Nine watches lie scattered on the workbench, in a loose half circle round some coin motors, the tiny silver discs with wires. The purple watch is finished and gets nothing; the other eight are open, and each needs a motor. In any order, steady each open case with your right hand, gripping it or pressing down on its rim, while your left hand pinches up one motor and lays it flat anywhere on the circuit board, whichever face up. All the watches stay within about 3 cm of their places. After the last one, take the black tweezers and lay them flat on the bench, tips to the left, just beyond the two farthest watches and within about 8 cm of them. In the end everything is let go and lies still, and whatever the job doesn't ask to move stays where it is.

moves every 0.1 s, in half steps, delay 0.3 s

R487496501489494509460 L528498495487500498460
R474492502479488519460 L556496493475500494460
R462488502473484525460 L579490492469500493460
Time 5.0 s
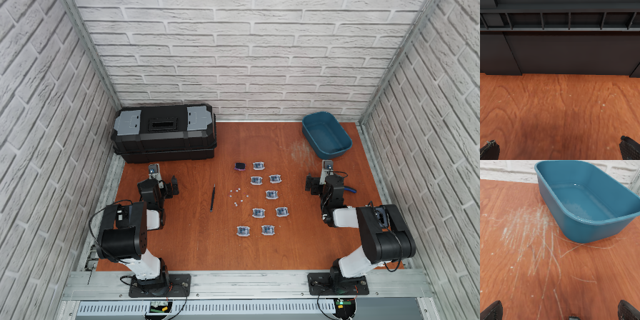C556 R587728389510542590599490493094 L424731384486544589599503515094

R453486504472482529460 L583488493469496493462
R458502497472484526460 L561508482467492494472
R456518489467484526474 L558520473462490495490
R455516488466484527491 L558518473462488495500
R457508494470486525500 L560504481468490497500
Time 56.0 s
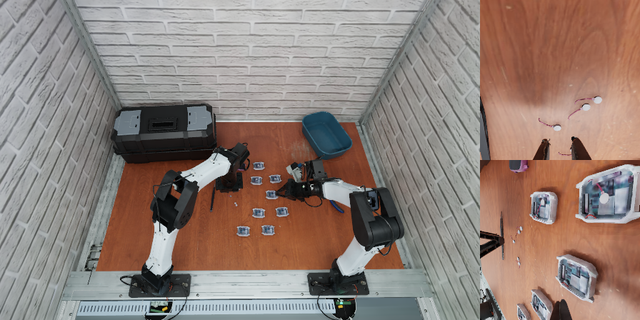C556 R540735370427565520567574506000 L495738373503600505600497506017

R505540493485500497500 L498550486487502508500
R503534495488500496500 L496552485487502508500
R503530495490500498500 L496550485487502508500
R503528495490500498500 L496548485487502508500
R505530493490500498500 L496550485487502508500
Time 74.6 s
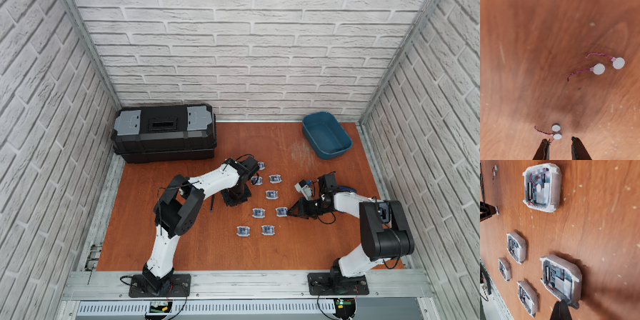C556 R550740351426567508568573508000 L501743361500600500592500539017

R507522490488502499500 L491546489489502509500
R507520490490502498500 L491540489490500508495
R506520492491500496500 L492538490490502508495
R507520490492500494500 L491538489490502508494
R507520490492500494500 L489538488489500509495
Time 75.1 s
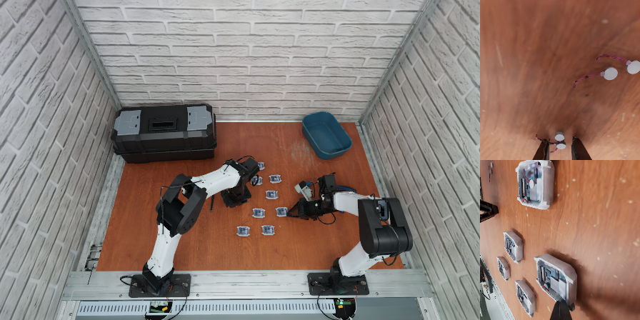C556 R550742350425566507567574507000 L501745361499600499592501539015

R506520492492500494500 L489538488489502509495
R506520492492500494500 L488538486489502509495
R506520492492502494500 L488538486489500509495
R506520492492502494500 L488538486489500509495
R506520492492502494500 L488538486489502509495
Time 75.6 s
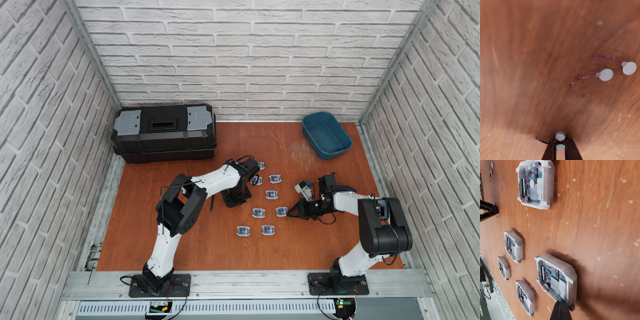C556 R550742350425566507566575507000 L501745361500600499592500539006

R507520490492502494500 L493510493497502505507
R509520491492502494500 L500480500504500498500
R509520491492502494500 L500474503505500496500
R507520490492502494500 L502446504506500495500
R507520490492500494500 L504426505507500493500
R507520490492502494500 L530430499508508489500
R507520490490500493500 L561440497507514483500
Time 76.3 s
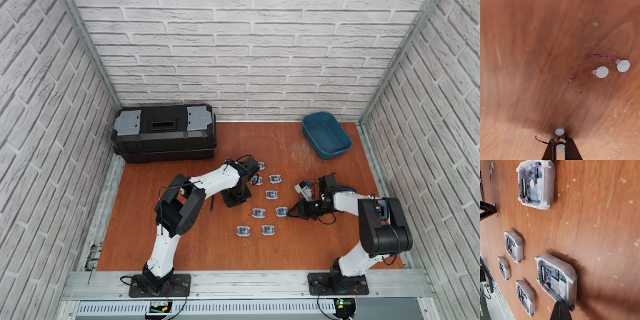C556 R550742350425566507566575507000 L501741362502600502592498539006

R507520490490500493500 L561462494505514486500
R507520490492502494500 L578480484500518486500
R507520493492502494500 L587490478500518486500
R507520493492502494500 L600496480499518484500
R507520490490502493500 L607508480499520484500
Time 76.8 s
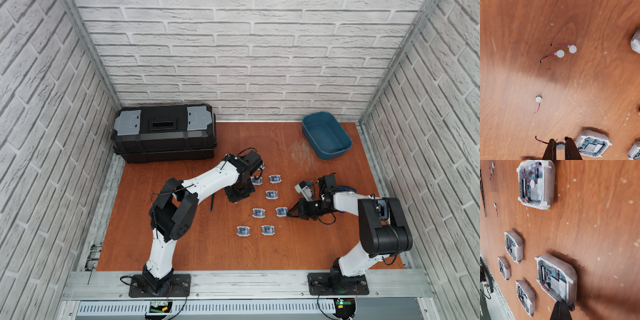C556 R550742350425566507566575507000 L507731362508599507593490535006

R507520490490502493500 L608520478496518485500
R507520490490502493500 L605524479496518485500
R509520491490502493500 L606524482499516484500
R509520491492502494500 L602524484500516483500
R507520493492502494500 L592524487500514483500
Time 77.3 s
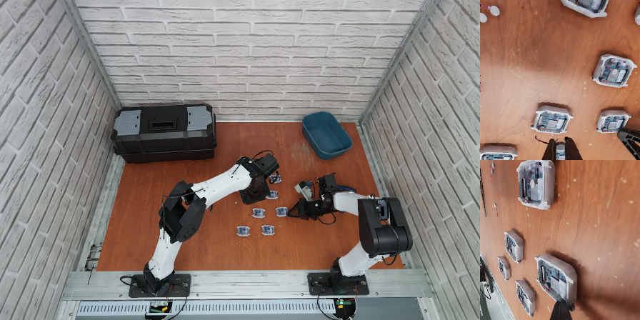C556 R550742350425566507566575507000 L522729359516598507595483525006

R507518493492502494500 L581524489499512484500
R506520492492500494500 L566520493498510489500
R507518493492500494500 L556524493500508490500
R507518493493500493500 L551526494500508490500
R507520493493500493500 L546530491499508492500
